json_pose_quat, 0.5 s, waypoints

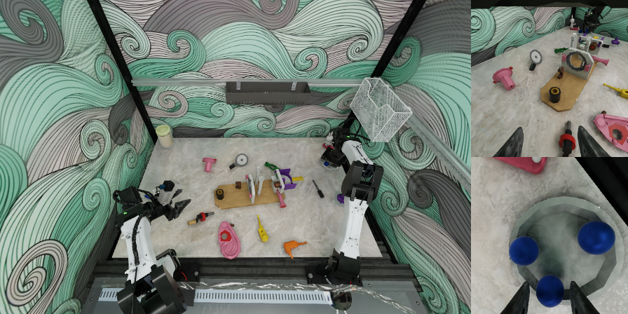R 542 -438 29, 31 -5 -95, -62 -77 -16, 41. L 231 273 194, 65 -67 -36, -71 -70 1, 58. Camera -132 66 861, 65 1 -76, 1 -100 0
{"right": {"position": [0.542, -0.438, 0.029], "rotation": [0.028, -0.927, 0.340, -0.155], "gripper": 0.041}, "left": {"position": [0.231, 0.273, 0.194], "rotation": [0.220, 0.761, -0.316, 0.521], "gripper": 0.058}}

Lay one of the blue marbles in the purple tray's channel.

{"right": {"position": [0.541, -0.438, 0.027], "rotation": [0.030, -0.928, 0.338, -0.153]}, "left": {"rotation": [0.221, 0.761, -0.317, 0.522], "gripper": 0.059}}
